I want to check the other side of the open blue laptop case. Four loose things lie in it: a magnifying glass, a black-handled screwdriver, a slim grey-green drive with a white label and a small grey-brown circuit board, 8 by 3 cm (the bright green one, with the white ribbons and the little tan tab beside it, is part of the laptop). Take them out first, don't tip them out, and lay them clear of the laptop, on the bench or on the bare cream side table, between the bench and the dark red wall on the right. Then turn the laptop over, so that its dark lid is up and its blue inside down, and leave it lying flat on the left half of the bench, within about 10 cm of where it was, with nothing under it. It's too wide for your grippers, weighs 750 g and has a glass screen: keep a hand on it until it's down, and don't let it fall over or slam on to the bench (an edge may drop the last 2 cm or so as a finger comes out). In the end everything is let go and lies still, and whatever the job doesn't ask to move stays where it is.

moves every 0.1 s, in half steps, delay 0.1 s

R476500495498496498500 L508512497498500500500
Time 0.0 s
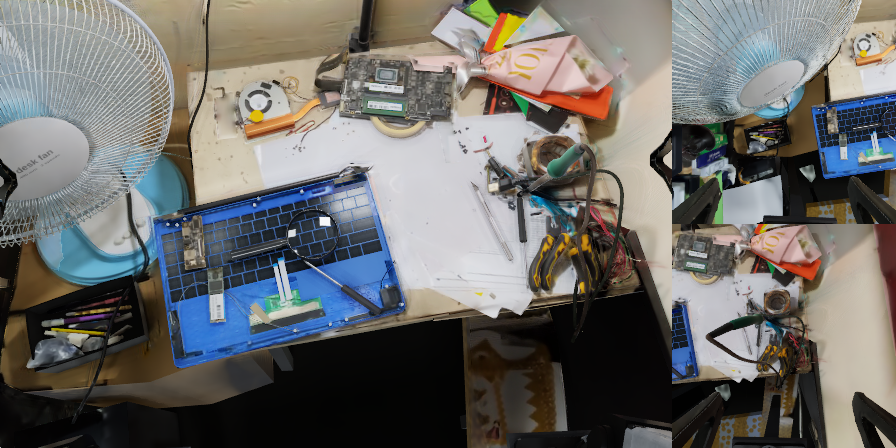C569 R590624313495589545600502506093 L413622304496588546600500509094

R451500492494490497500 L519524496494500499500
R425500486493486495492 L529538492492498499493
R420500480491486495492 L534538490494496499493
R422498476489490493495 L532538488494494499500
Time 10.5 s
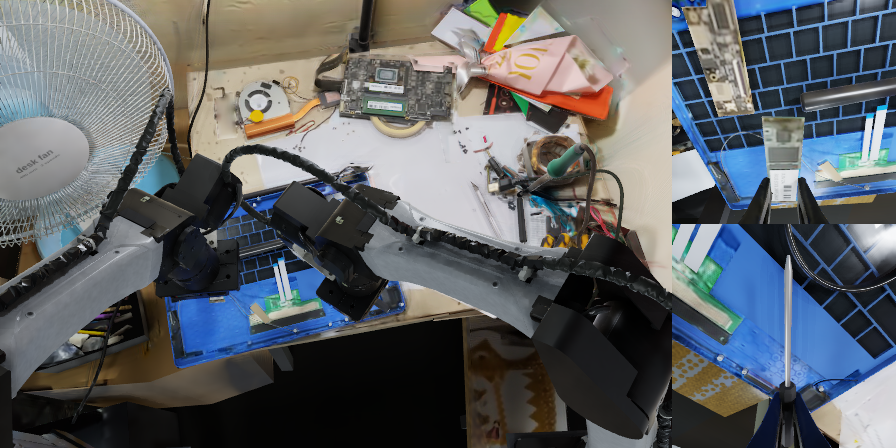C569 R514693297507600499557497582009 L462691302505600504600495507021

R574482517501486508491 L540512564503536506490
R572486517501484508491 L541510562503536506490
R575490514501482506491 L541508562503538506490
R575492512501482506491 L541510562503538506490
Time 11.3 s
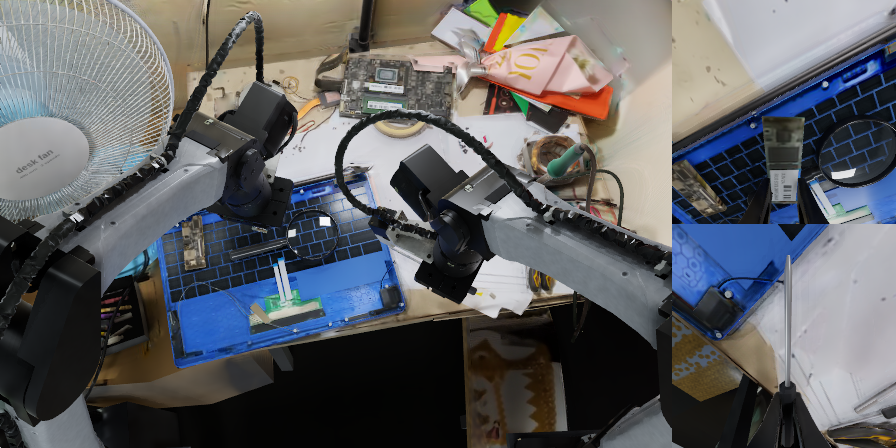C569 R541690302504600498550500586009 L476689326506599512597498475021

R577504510499480504491 L541516558501540508490
R573508509499480504491 L539518557501538508490
R543526508499482504491 L541518558501540508490
R516544504499484504491 L541520558499540510490
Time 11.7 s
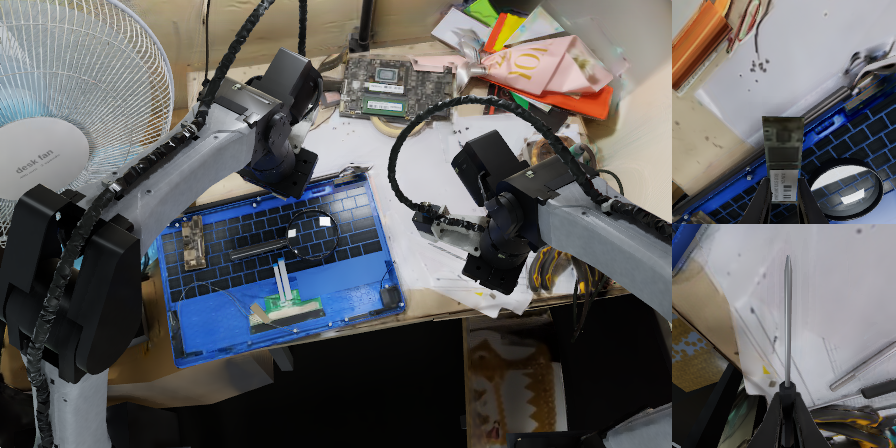C569 R555691304503600497546501589009 L483688338506599516591501458021

R498556502501488504491 L541522556499540510490
R488554502499490504491 L542524554499540510490
R485548504500494502491 L540528551497542510490
R483536506 L538528549497540510490
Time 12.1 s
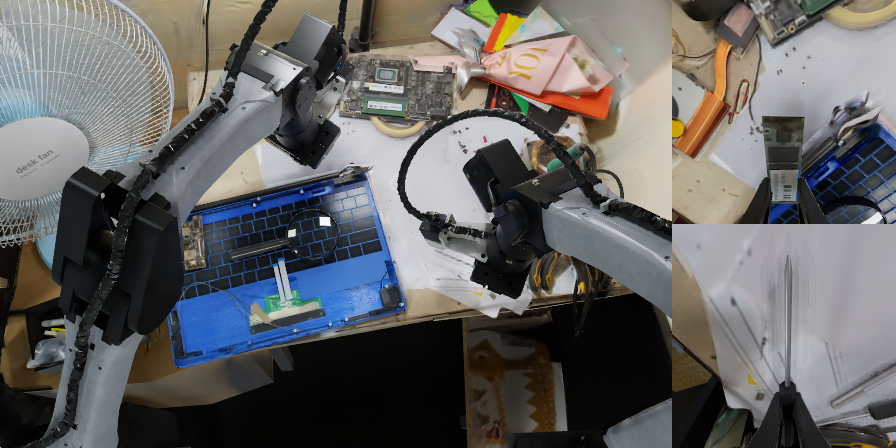C569 R556697305503600497543502590009 L491687350508598519582505443021

R486526502 L530548534495544511490
R490518497 L520566515490550513490
R495514495 L507584493486552514490
R497514492 L502592482486550514490
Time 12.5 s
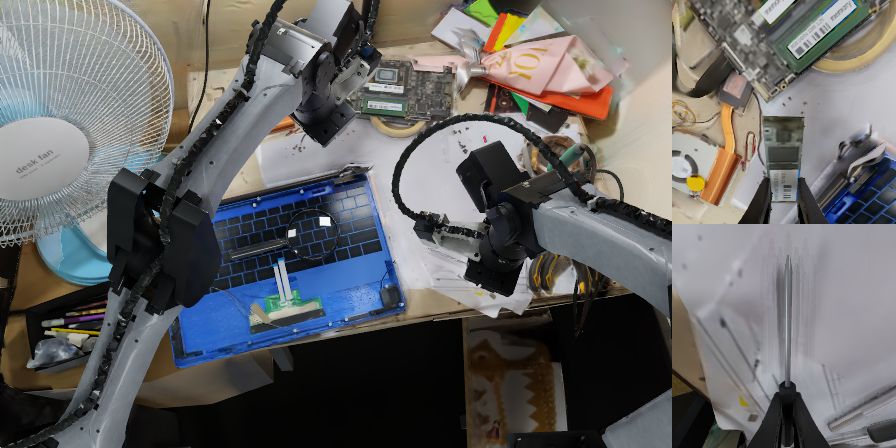C569 R555700306502600499542500591009 L496689359508597521569510428021

R497514490496498501524 L497588475487538510490
R497514490496498499524 L497584477489526505490
R498482488494496501519 L502566486494516501490
R498454482492492501500 L508534497499510496490
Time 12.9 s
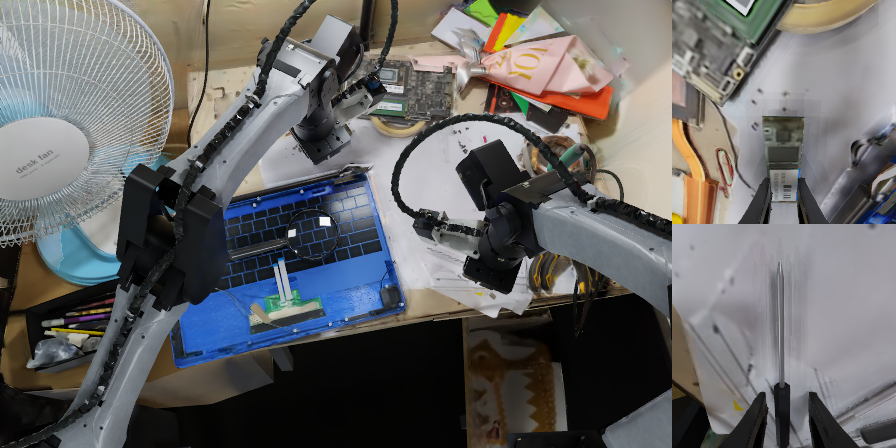C569 R555700308502600501541499591032 L494700356504599514555510417021

R486430486494478503500 L510524499499506496490
R468408500499464506500 L508524499
R440424509501456508500 L508524499
R427450507499456506500 L506524497
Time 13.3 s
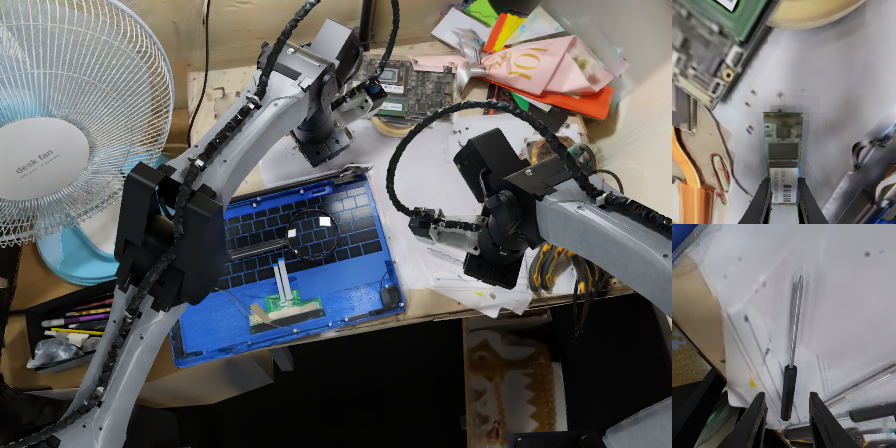C569 R551692307500600499532501595032 L494700356504599515553510416021

R431476501496462503500 L508524497
R429492501494464501506 L508524497496502498524
R427494507494466503506 L506524497496502498524
R430490509498468504500 L504522497496500498516
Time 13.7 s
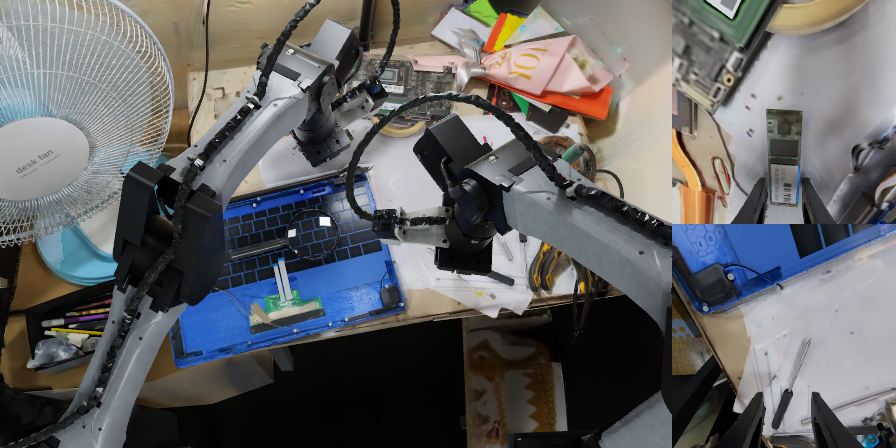C569 R539688309498600499512501599036 L495700357506598516553511416035

R436488510498472504500 L500494488494496499500
R445490507498474504500 L500464488494492497500
R463492503498482502500 L500464488494492499500
R480494499498488502500 L488442484497478496500
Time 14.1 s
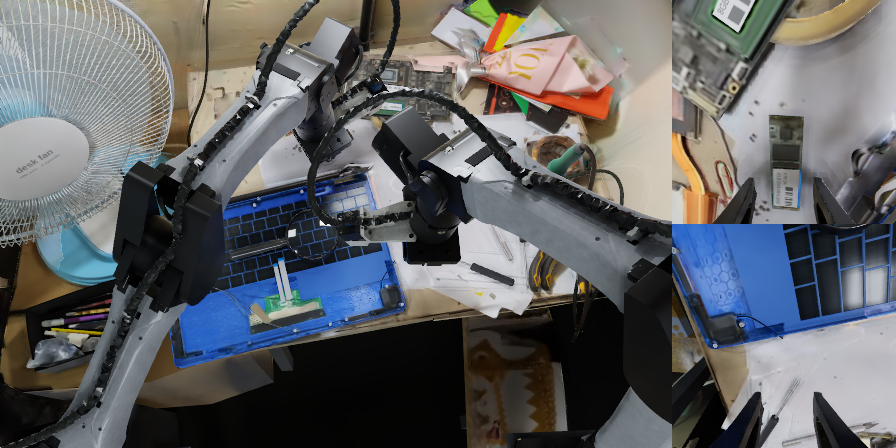C569 R529687312496600499497501600038 L495699357507598516553510416043

R495494495496494499500 L477434475497462494500
R498494498 L453446454493452495500
R498494500 L444440451497446494500
R498494500 L457442470503458492500
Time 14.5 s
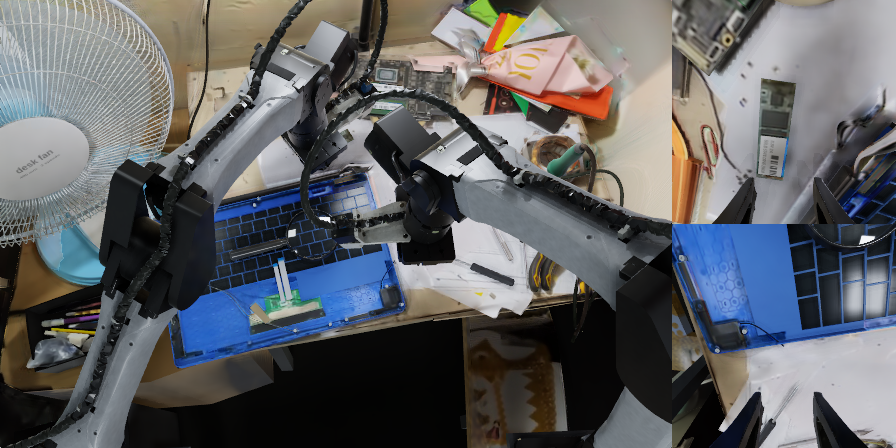C569 R528687311496600498494502600038 L492697350505599511564506423043

R498496500 L452452478505454493500
L444466477503452494500
L451474474501460496500
L445470473501456496500
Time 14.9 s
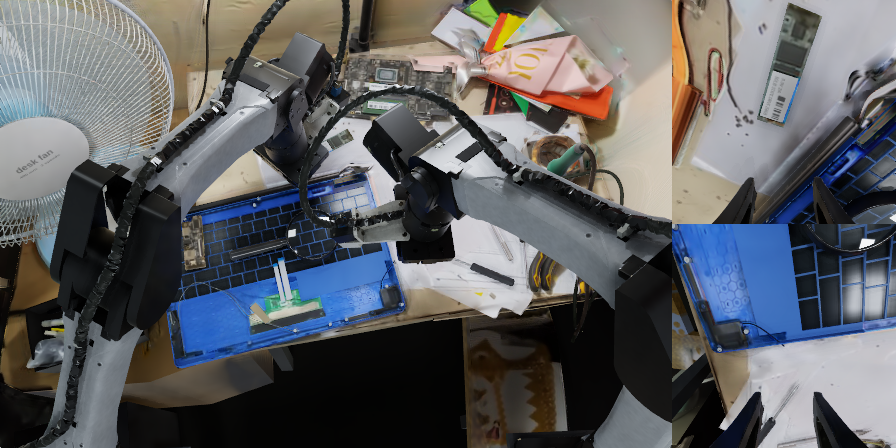C569 R527686311496600497493502600038 L484695344504599510577503437043

L443468471503454494500
L451468474501460496500
L447468471501458496505
L443470469501454496505
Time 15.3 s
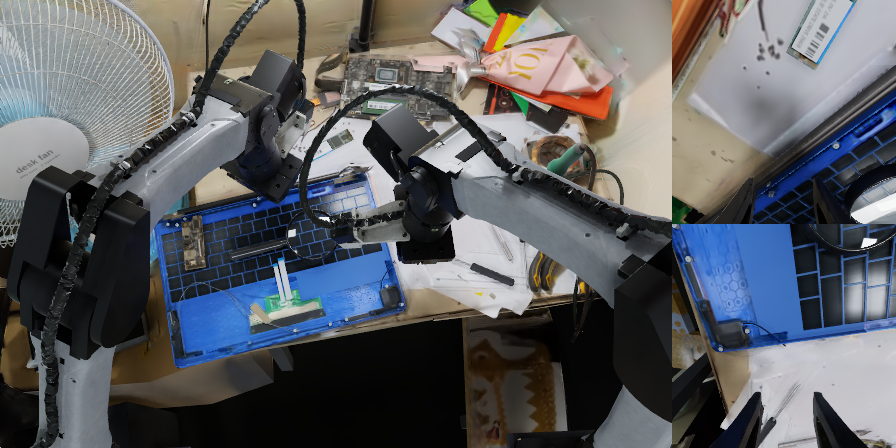C569 R527686311496600497493503600038 L476696338503600508588501452045

L452474468498460498500
L446472465498458498500
L442476462497454496500
L448478463496460498500
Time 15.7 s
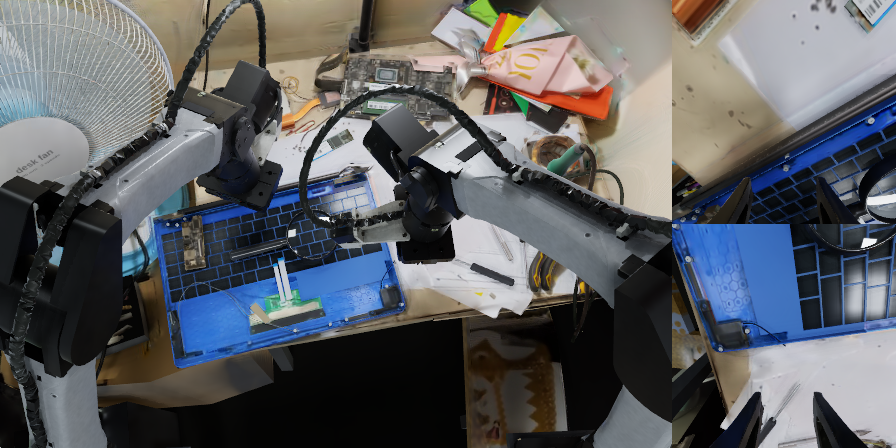C569 R527686311496600497493503600038 L469696332503600507595499468048

L444478463496458498500
L444478463498456498500
L450480463496462498500
L454478468498464500500
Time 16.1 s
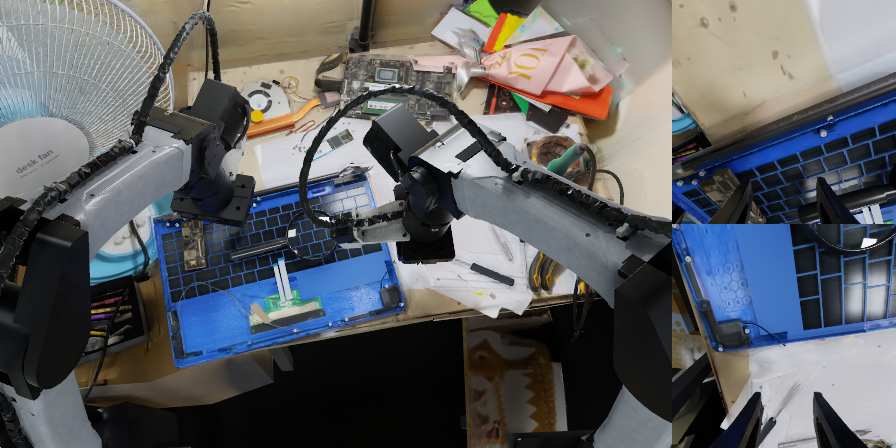C569 R527686311496600497493503600038 L459696324503600503599497489048

L461478475498468500500
L461482471496470499500
L465480475498472500500
L470480480498476500500
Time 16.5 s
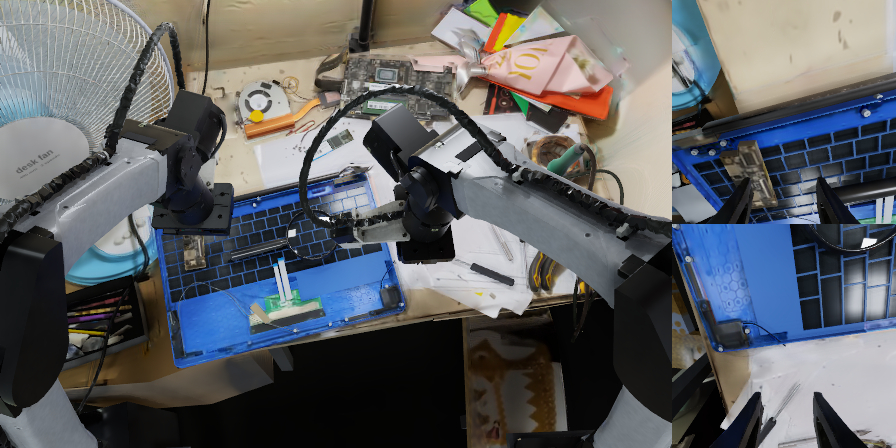C569 R527686311496600497493503600038 L454696320504600502600496502048

L476480483498480500500
L478480485500482500500
L478482485498484502500
L478482483498484502500
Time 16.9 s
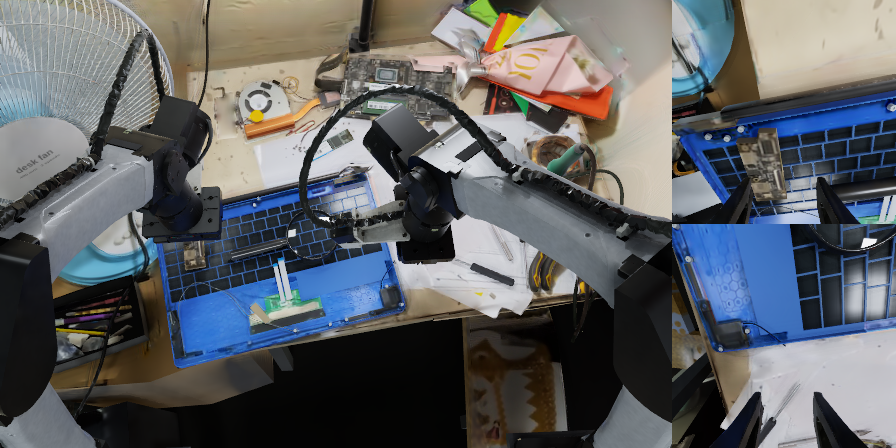C569 R527686311496600497493503600038 L452696318505600501600495508048

L478482485498484502500
L478482483498486502500
L483480490500488502500
L489480493500490502500
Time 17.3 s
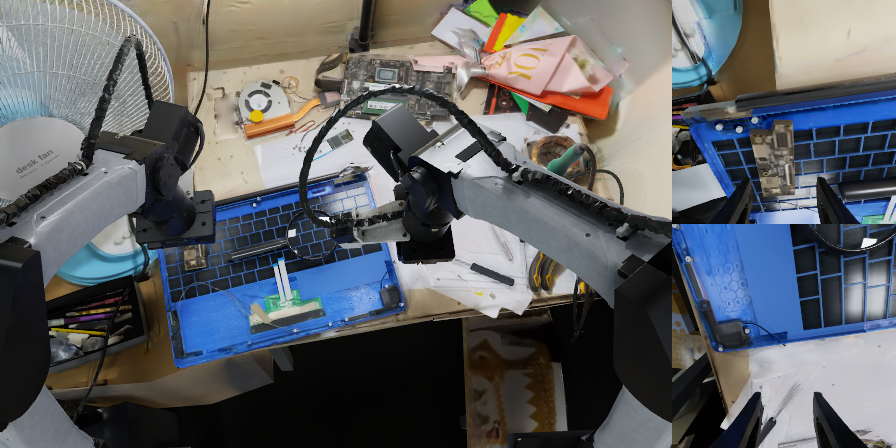C569 R527686311496600497493503600038 L450696317505600500599495512048

L491480495500492502500
L491480495500494502500
L491480495500494502500
L491482493500494502500
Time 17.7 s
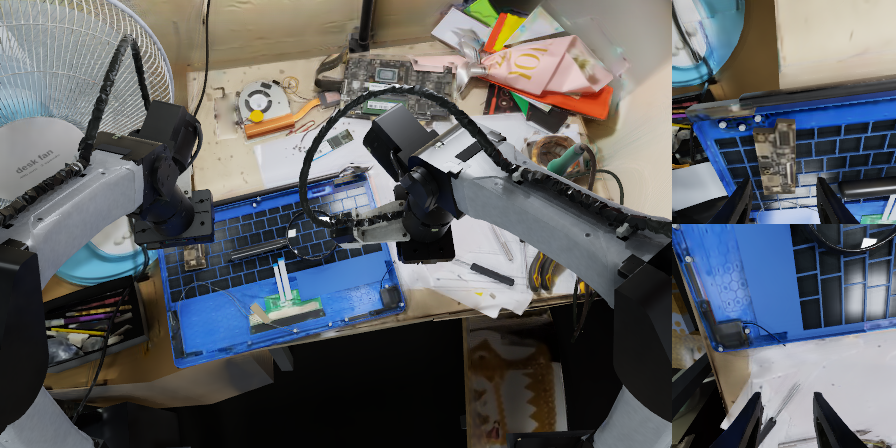C569 R527686311496600497493503600038 L449696317505600501599495514048

L493488493
L495496495
L496500498
hold
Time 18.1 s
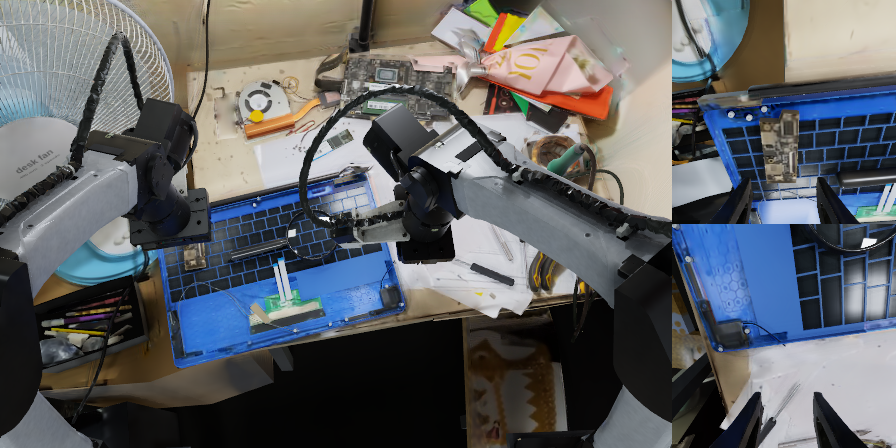C569 R527686311496600497493503600038 L449694316505600501599495516048

hold
hold
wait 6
L499520506
L499540510500498500500
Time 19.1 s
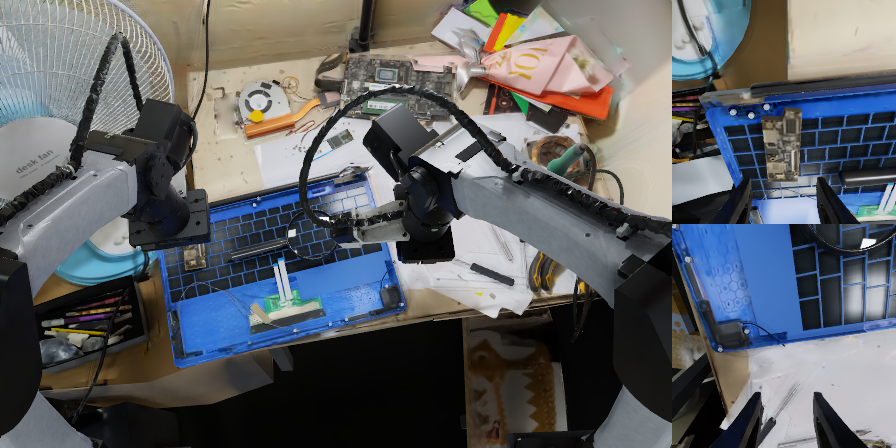C569 R527686311496600497493503600038 L449694316505600500599495516048

L499554510
L500562502
L501548496
L501532494
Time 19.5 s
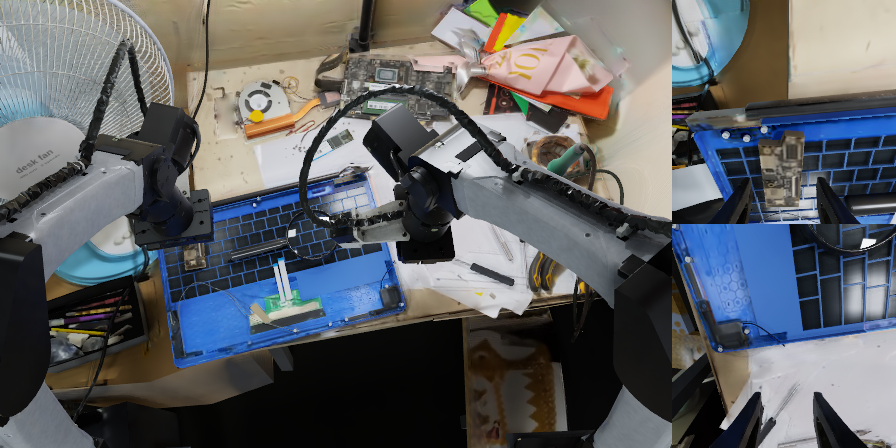C569 R527686311496600497493503600038 L449700318505600501598495517048

L501520494
L499518490
L500520488
L498520486
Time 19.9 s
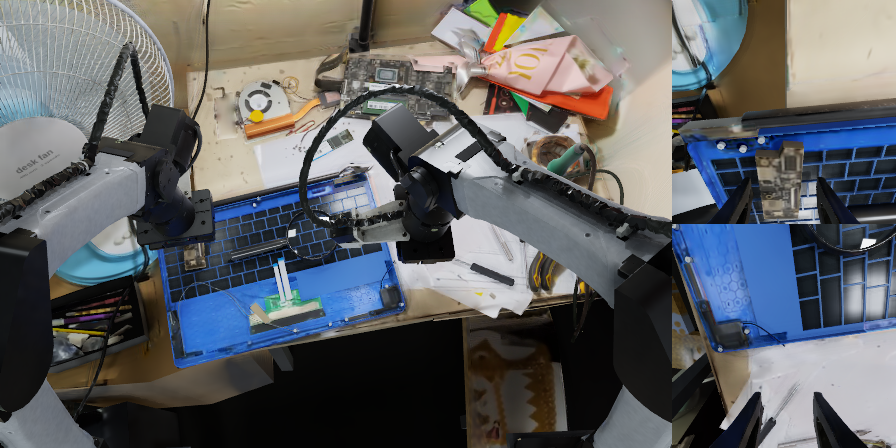C569 R527686311496600497493503600038 L449700319505600503598495517048

L500516488496498501469
L499514490496498501469
L501514490496500499484
L501514490496500499490
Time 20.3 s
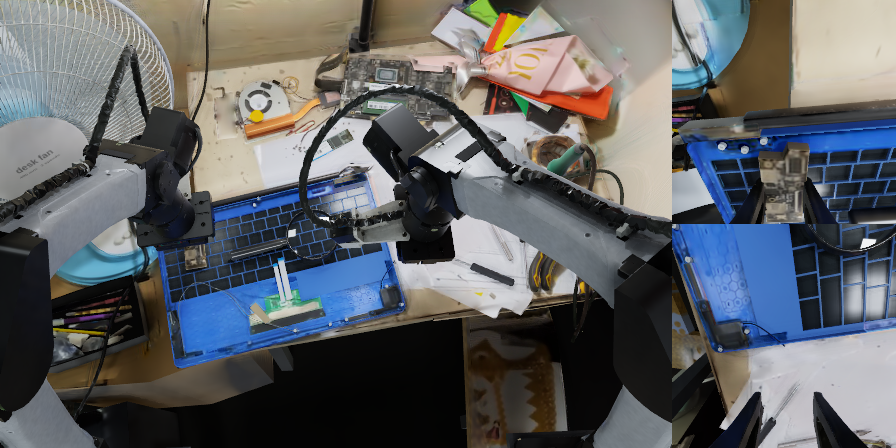C569 R527686311496600497493503600038 L448701319504600503598495518029

L500494488496500499490
L500476486496500499490
L500456488
L498436486
L501436496
L503442508
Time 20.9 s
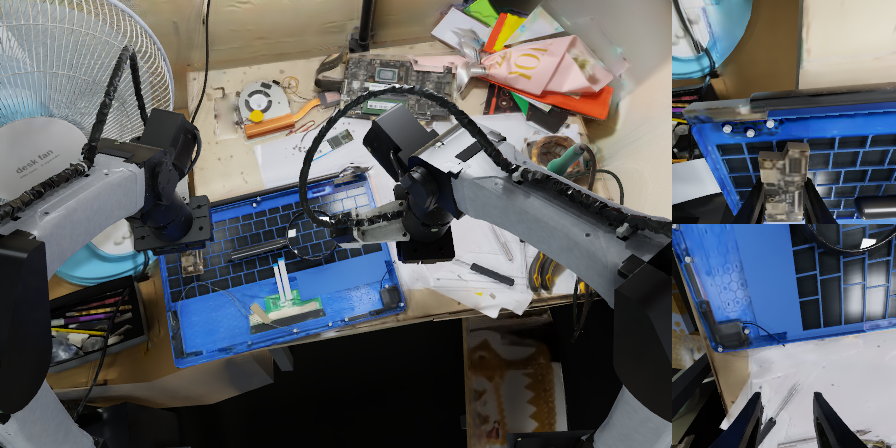C569 R527686311496600497493503600038 L448699316503600498598497518029

L503458508
L503468506
L503470508
L503472510506500499490
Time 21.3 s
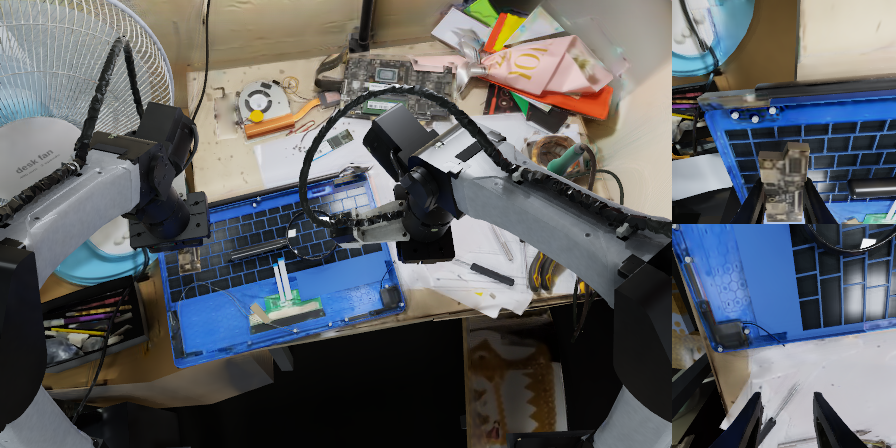C569 R527686311496600497493503600038 L448696315503600498598497518029

L503480510
L501490504
hold
hold
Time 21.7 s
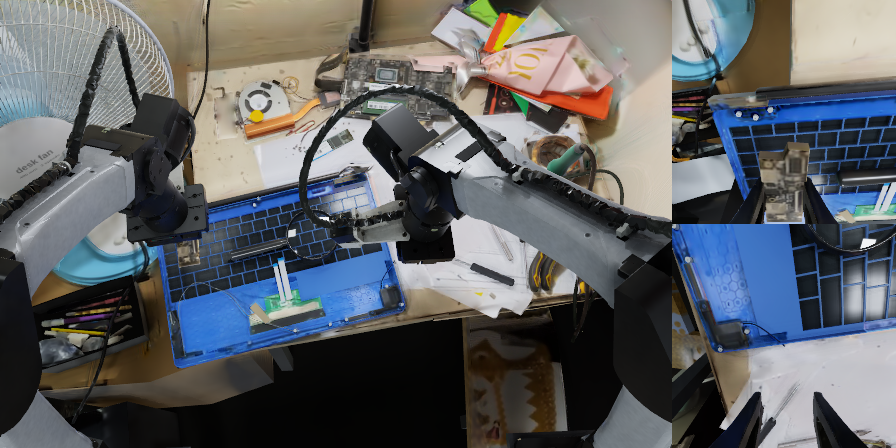C569 R527686311496600497493503600038 L448692317504600501598496518029

hold
hold
L506500515500510500490
L511500528500520500490
L516500548500536502490
